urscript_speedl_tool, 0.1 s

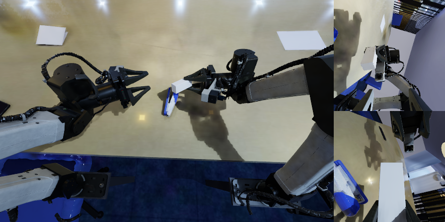R 64 429 305, -100 9 2, -7 -89 44, 31. L -74 357 261, 90 12 43, -2 -95 30, 49. Camera 556, -2 91 41, 100 2 0

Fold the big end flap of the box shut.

speedl(in_tool([-0.003, -0.039, -0.023, 0.32, -0.14, 0.46]), a=5) # right
rq_move(200) # right
speedl(in_tool([0.003, -0.007, -0.003, 0.02, 0.02, 0.02]), a=5) # left
rq_move(120) # left
